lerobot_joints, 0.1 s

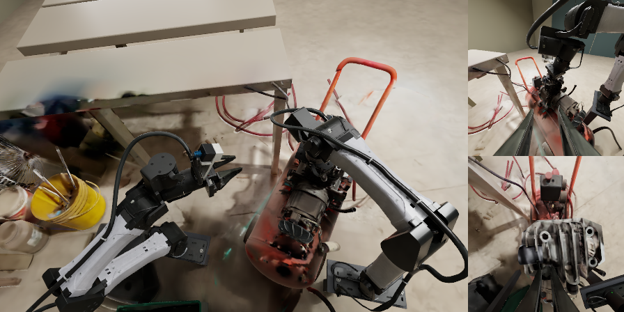R joints 44 102 103 -80 21 58, 304 -103 677, 38 -13 -92, -29 -96 2, 11. L joints -33 36 45 -20 22 5, 190 116 789, 57 -80 -17, -81 -58 -1, 34. Camera -86 8 1343, 47 18 -87, 20 -98 -9
{"right_j1.pos": 43.5, "right_j2.pos": 101.7, "right_j3.pos": 103.3, "right_j4.pos": -80.5, "right_j5.pos": 21.2, "right_j6.pos": 58.0, "right_grip.pos": 12, "left_j1.pos": -32.9, "left_j2.pos": 35.7, "left_j3.pos": 44.9, "left_j4.pos": -20.4, "left_j5.pos": 21.7, "left_j6.pos": 4.6, "left_grip.pos": 37}

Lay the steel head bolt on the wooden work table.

{"right_j1.pos": 43.7, "right_j2.pos": 101.4, "right_j3.pos": 104.4, "right_j4.pos": -80.2, "right_j5.pos": 22.3, "right_j6.pos": 58.0, "right_grip.pos": 6, "left_j1.pos": -32.9, "left_j2.pos": 35.7, "left_j3.pos": 44.9, "left_j4.pos": -20.4, "left_j5.pos": 21.7, "left_j6.pos": 4.6, "left_grip.pos": 36}
